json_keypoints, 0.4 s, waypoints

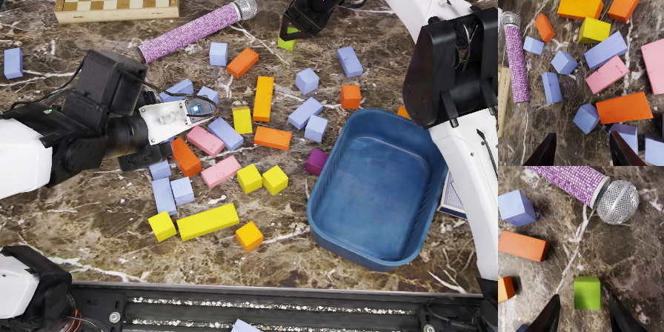R 526 -24 53, 17 47 -87, 93 -37 -2, 47. L 266 177 88, 61 -23 -76, -79 -32 -53, 49. Camera -147 20 702, 50 3 -87, 5 -100 0
{"right": {"points": [505.6, -80.3, 156.7, 494.2, -11.7, 53.2, 557.0, -36.4, 51.9]}, "left": {"points": [193.3, 204.7, 179.6, 238.8, 165.5, 70.0, 293.4, 188.0, 106.7]}}

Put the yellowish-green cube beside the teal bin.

{"right": {"points": [509.8, -80.5, 145.5, 501.6, -11.1, 42.3, 564.7, -35.3, 43.2]}, "left": {"points": [193.4, 204.8, 179.6, 239.3, 165.8, 70.3, 293.0, 187.9, 106.4]}}
